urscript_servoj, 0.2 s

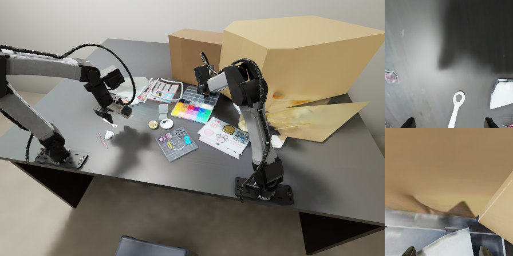R joints 35 133 89 2 31 24, 526 -142 38, 82 -6 -57, -6 -100 1, 52. L joints -37 84 54 -55 0 67, 207 246 66, 7 -6 -100, -97 24 -8, 58. Camera -326 -203 672, 65 12 -75, 18 -98 0
servoj([0.6049, 2.3165, 1.5490, 0.0329, 0.5383, 0.4152]) # right
rq_move(113) # right
servoj([-0.6380, 1.4680, 0.9439, -0.9534, 0.0003, 1.1704]) # left
rq_move(97) # left

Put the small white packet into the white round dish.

servoj([0.6194, 2.1838, 1.5171, 0.0896, 0.5389, 0.4107]) # right
rq_move(126) # right
servoj([-0.6377, 1.4714, 0.9712, -0.9210, 0.0783, 1.0913]) # left
rq_move(96) # left
